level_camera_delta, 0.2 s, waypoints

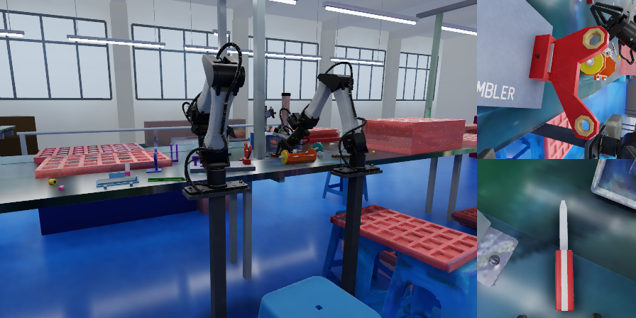R 219 262 1575, -56 71 43, 62 2 78, 39. L -39 170 1216, 59 47 66, 45 -87 21, 79. Camera 288, 0 18 98, 100 0 0

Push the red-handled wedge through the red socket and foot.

R490505515503502500501 L500500500500500500501
